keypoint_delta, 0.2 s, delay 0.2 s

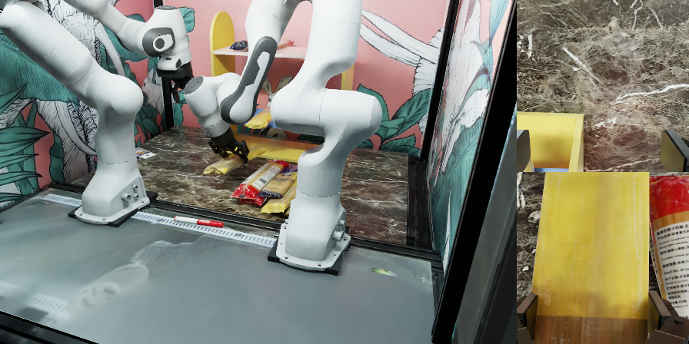R -75 520 1259, 33 86 38, 85 -10 -52, 66. L -252 357 1416, 10 96 24, -94 1 34, 85. Camera 598, 0 41 91, 100 0 0

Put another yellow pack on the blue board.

R501487499535496479467503520 L500500500504500498496500501
